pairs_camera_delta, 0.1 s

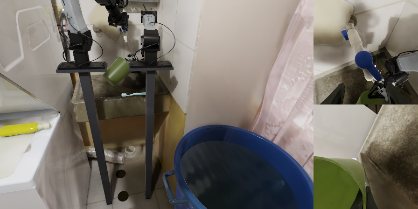R -210 -223 1166, -89 44 -14, 9 46 88, 6. L -210 -475 1053, 10 10 99, 99 12 -11, 64. Camera 550, 4 -84 -54

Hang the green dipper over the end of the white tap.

R: position x=-13 y=+1 z=+2 rotation rx=+0.4 ry=-1.8 rz=+4.4 grip=-6 | L: position x=+8 y=-10 z=+5 rotation rx=+1.3 ry=-0.5 rz=-0.5 grip=-1
